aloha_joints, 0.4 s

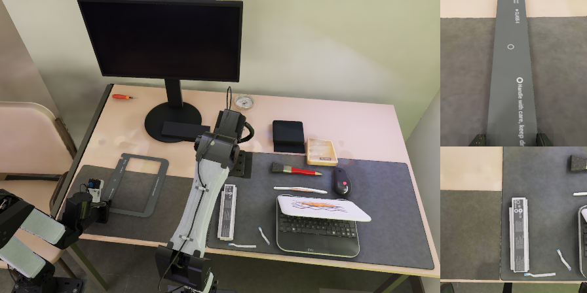R joints -14 77 99 -85 -6 -11, 272 -281 304, 47 -1 -89, -3 -100 -1, 92. L joints -24 88 10 44 -14 -9, 303 142 15, 82 -10 -56, -12 -99 0, 37. Camera -288 -311 1076, 63 5 -77, 7 -100 0
[-0.413, 1.542, 0.168, 0.761, -0.249, -0.166, 0.40, -0.243, 1.346, 1.724, -1.476, -0.101, -0.183, 1.00]

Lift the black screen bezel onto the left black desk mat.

[-0.412, 1.484, 0.172, 0.737, -0.246, -0.167, 0.00, -0.243, 1.346, 1.723, -1.476, -0.101, -0.183, 1.00]
